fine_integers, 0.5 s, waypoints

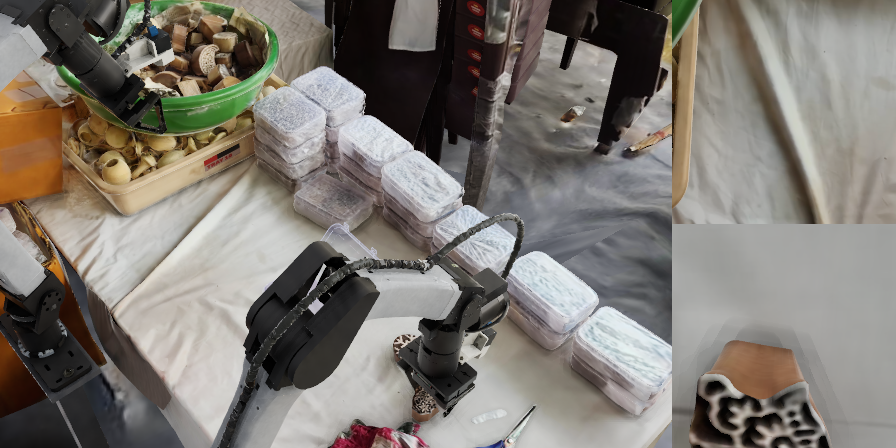R 381 -276 21, -1 0 -100, -7 -100 1, 59. L 281 281 302, 46 0 -89, 2 -100 1, 93. Camera -118 -596 917, 50 53 -68, 73 -68 0
38060,-27566,2084,31346,-1141,-200,5911,28107,28106,30195,30464,330,7484,9320

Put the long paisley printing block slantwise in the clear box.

38121,-27584,2182,31318,-1231,-212,0,28096,28098,30200,30461,329,7482,9320
